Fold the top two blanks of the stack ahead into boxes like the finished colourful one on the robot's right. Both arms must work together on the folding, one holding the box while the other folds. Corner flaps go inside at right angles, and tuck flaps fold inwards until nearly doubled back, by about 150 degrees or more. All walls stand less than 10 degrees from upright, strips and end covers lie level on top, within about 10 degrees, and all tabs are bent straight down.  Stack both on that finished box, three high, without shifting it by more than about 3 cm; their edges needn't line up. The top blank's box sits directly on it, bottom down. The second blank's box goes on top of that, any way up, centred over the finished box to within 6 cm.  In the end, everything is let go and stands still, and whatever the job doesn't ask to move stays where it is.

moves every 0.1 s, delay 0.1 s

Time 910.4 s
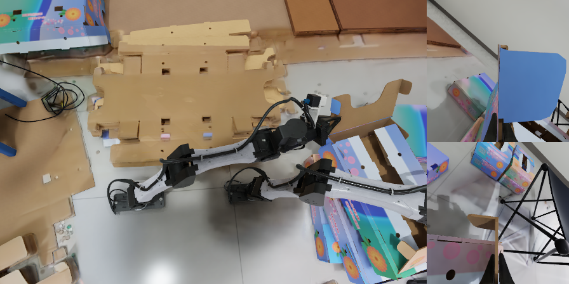C569 R673658251585552494527447419003 L602663330592493540527437427003

R499494497 L502501497
R499495497 L502501497
R499496498 L502501497
R500497499 L502502498
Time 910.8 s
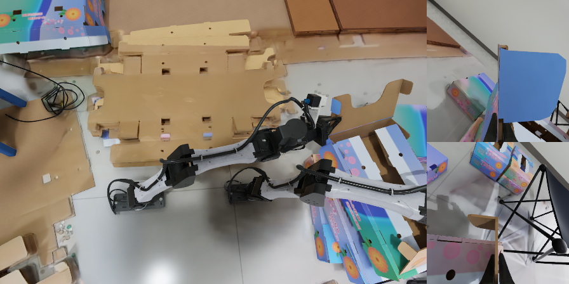C569 R673657251585552494526447420003 L602663330592492539526437427003

L502502499
L502503499
L501503499
L501503500
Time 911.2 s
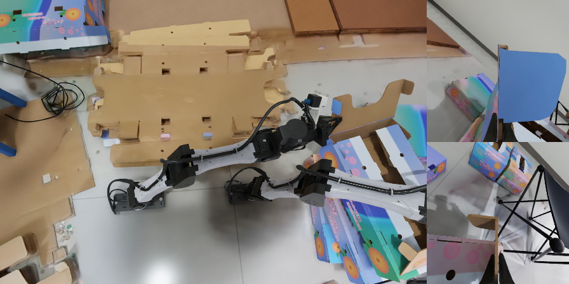C569 R673657250586551493526446420003 L602663330592492539526437427003

L501502500
L501502500
hold
hold
hold
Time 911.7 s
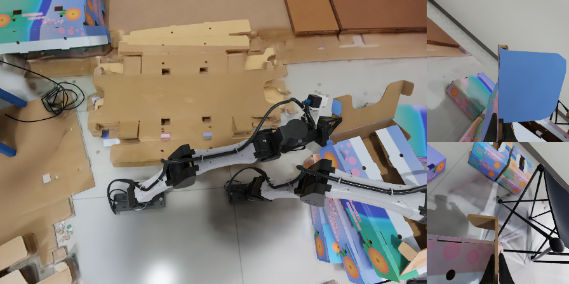C569 R673657250585551493526446420003 L602663329592492539526437427003

hold
R500500501
R499500501 L500501500
R499502502499500499498 L500502500502500500497
R499503502 L500503500
R497503502 L501504500504501501497
R493499502498501498498 L500504499505501501497
R491496503497502497498 L500504499506502501497
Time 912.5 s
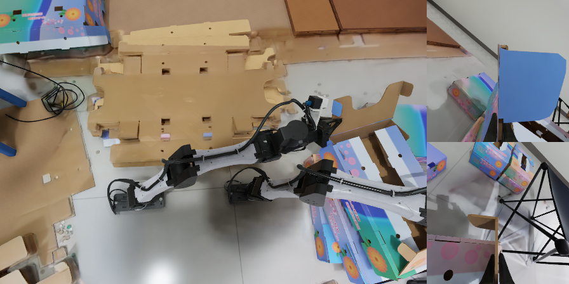C569 R674660250585552494526447420003 L603664329592492539527439425003

R489496503497502498498 L500506499506502501497
R489498502498503499498 L501511499507502502497
R490500502499503499498 L501514499507502502497
R490500501501503500498 L501514500507502503497
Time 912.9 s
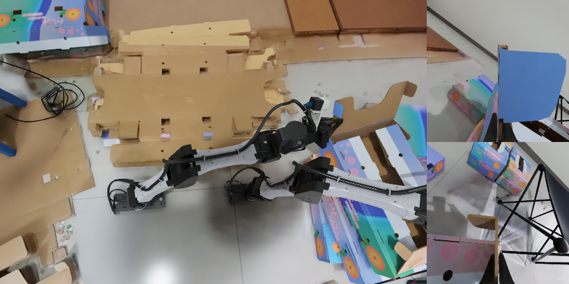C569 R673660250587549493524445420003 L603664329592489538526444421003

R490500500502503501498 L501515500507502503497
R491499498504503501498 L501515500507502503497
R491500498505503501498 L502516500507503503497
R491499498506503501498 L501515500507503502497
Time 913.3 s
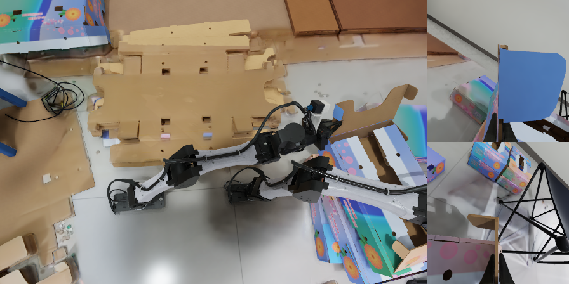C569 R673661250587550493524447418003 L604666328593488536526450417003

R492498496506503501498 L501514500506503502497
R492497496506502501498 L501513499505503502497
R494497496505502500498 L500511500504502502497
R497501497505501501498 L499511501503501502497
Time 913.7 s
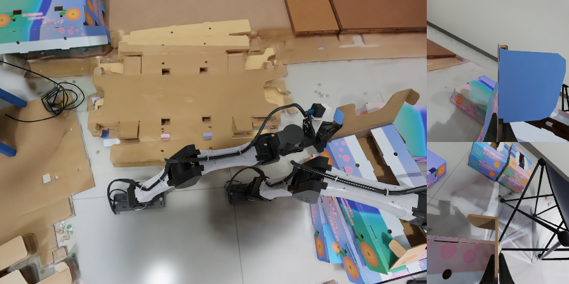C569 R671660250586551494522452415003 L605668327593486533524456414003

R498503498504501501498 L500513502
R499503498503500501498 L499512503
R499503497 L499511503
R499503498 L499512503
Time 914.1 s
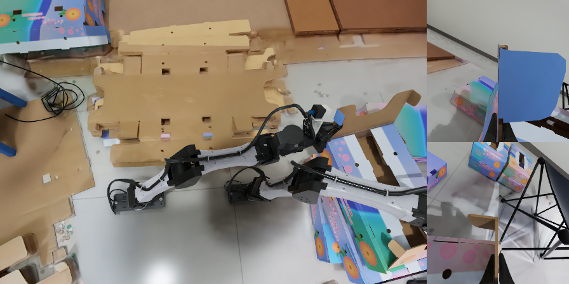C569 R670660249586551494522454414003 L605668326594486532524458412003

R499502499 L499512504
R500501499 L499509503
L499505502
L499503502
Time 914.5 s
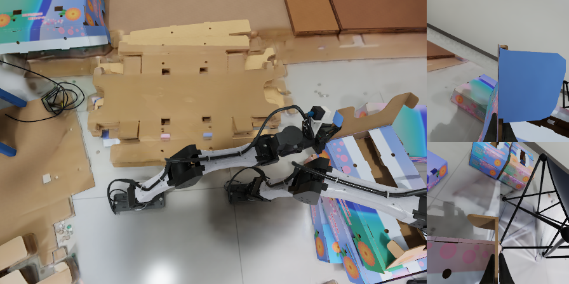C569 R670661249585552495522456413003 L605671326594487531523458412003

R500497501 L499500503
R500496501 L499499502
R500496501 L499499502
R500497501 L499499502
R500497501 L499499502
R500497501 L499499502
R500497501 L499499502
R500497501 L499499502
R500497501
R500497501
R500497501
R500498501
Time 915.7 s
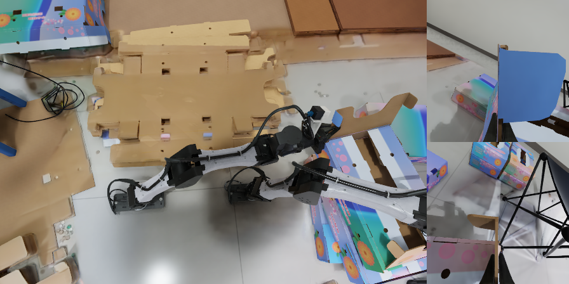C569 R670661249585552495522456413003 L605671327594487531524458412003

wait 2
R500501500 L499501500
R500502499501500500498 L499503500
R500503498 L499504500
R500505497 L499503500
R500506497502500501498 L499502499
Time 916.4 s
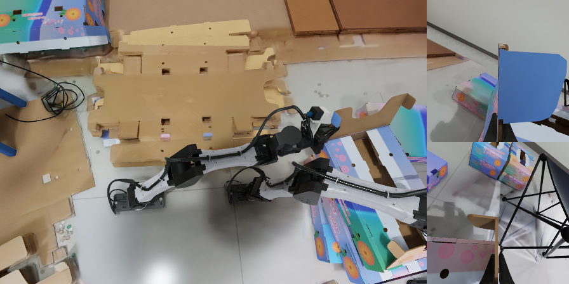C569 R670661248585552495522456413003 L605673327594488531524458412003

R501507497 L499502500
R501508497503500501498 L499501500
R501509497503500501498 L499501500
R502510497503500502498 L499501500
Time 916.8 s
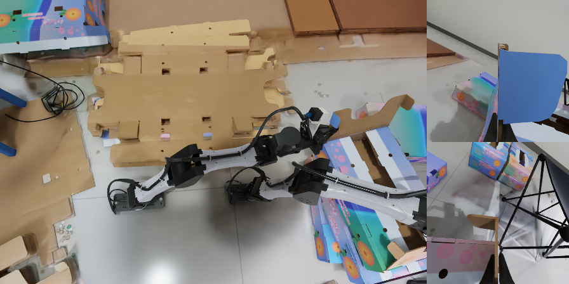C569 R670660248586551495521456413003 L605674327594488531523458412003

R502512497503500502498 L500502500
R502512497503500502498
R502513498503500502498 L499501501
R502513498503500503498
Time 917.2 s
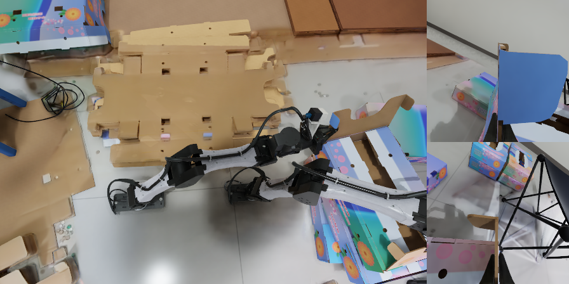C569 R670660247586551495521457412003 L605674327594487531523458412003

R502513498503500503498
R502513498503500503498
R502513498503500503498
R502512498502500503498
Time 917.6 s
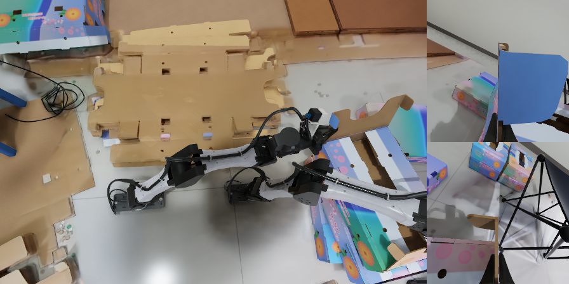C569 R670660247586551496521457412003 L605675327594488531523458412003

R501511499502500502498
R501509499 L500498499
R500507499 L500497499
R499503499 L500496498
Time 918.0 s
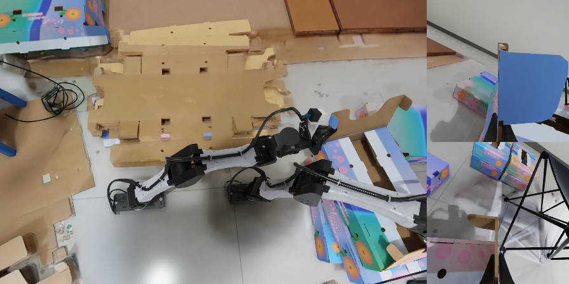C569 R671662247585552498522459411003 L605676327594488531524458412003

R499502499 L500496498
R499502499 L500496498
L500496498
L500496499
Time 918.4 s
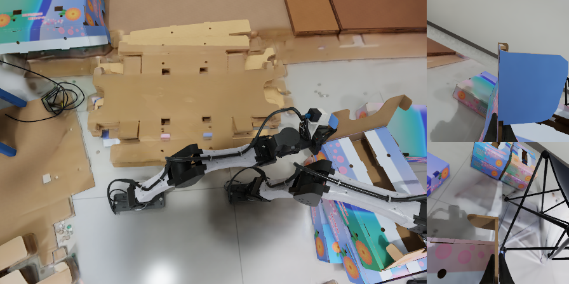C569 R671663247585552498522460411003 L605676327594488531524458412003

L500496499
L500496498
L500496499
R499500500 L500497499
R499502500 L500498498
R499502499 L500499498
R499500499
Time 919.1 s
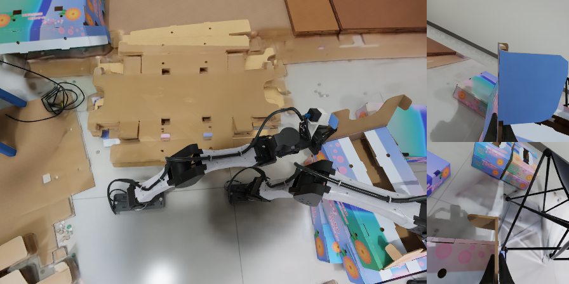C569 R671665247585553499523461411003 L605676327594488531524458412003

R498497499
R498497499 L500500499
R497496499
R497496499
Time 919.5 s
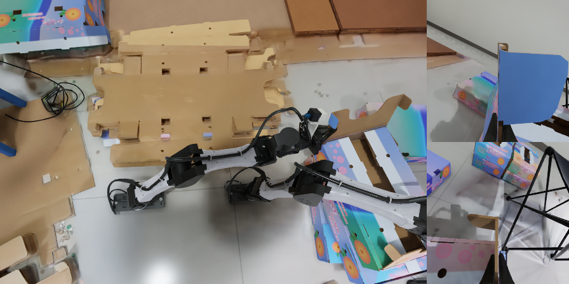C569 R672666247585553499523461411003 L605676327594488532524458412003

R497496499
R497496499
R497496499
R498496499
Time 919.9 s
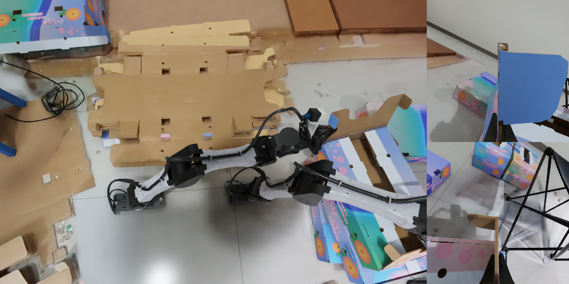C569 R671665247585553499523461411003 L605676327594488532524458412003

R498497499
R498497499
R498497499
R498498499
R499498499 L500502500
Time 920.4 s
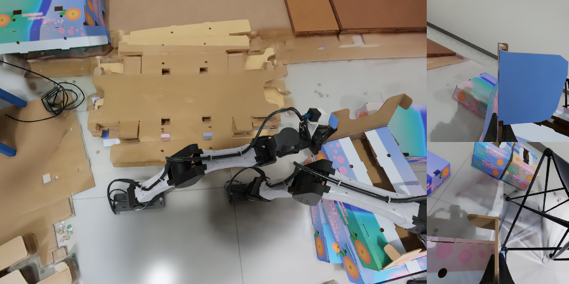C569 R671665247585552498523460411003 L605675327594487531524458412003

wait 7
R500500499501500500498
R500501499 L500500500
R501501499 L500500499
R501502500 L500500500501500500497
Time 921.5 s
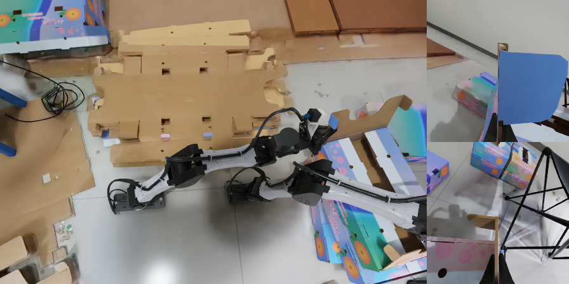C569 R671665247585553498522460411003 L605676327594487531523458412003

R501502500
R501502500
R501502500
R501502500
R501502501
R501502501
R501502501
R501502501
R501501501
hold
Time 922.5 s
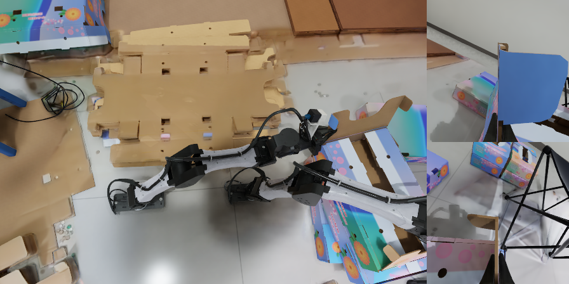C569 R671665246585553498522460411003 L605676327594487531523459412003

hold
R501500502
hold
L500499499500500500514
L500499500500500500506
hold
L501501499
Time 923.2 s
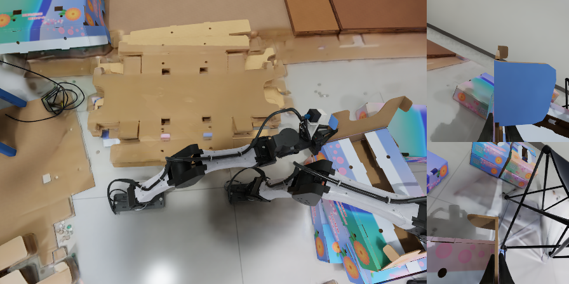C569 R671665246585553497522460411003 L605675327594487532524459412009

L501501498
L501501498
L501501498
L501501499500501501515
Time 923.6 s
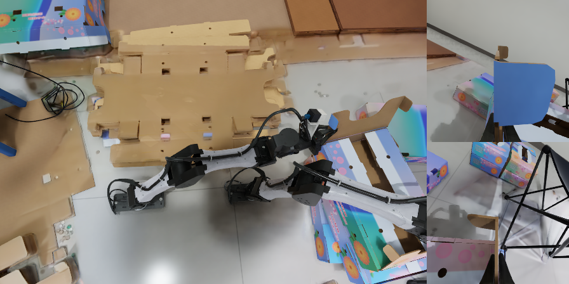C569 R671665246585553497522460411003 L605675327594487532524459412008

L501500499500500501515
L500499499500500500508
L500497500
L500497500
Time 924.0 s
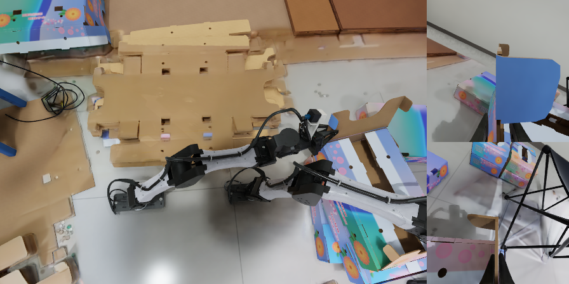C569 R671665246585553497522460411003 L605676327594488532524459412021

L500497500
L490499496
L480501493
L471503491
L467499491
L466495489
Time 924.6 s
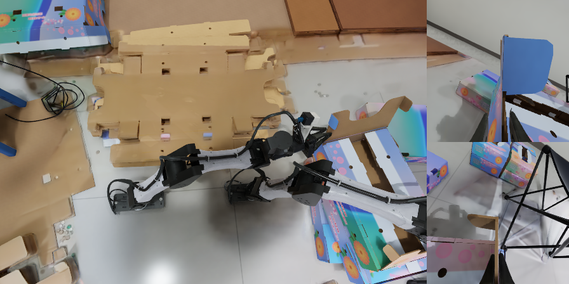C569 R671665246585553497522460411003 L599679326594488532525459412021

L466497488
L463498494499499502506
L459497501498498504506
L456493507498496505500
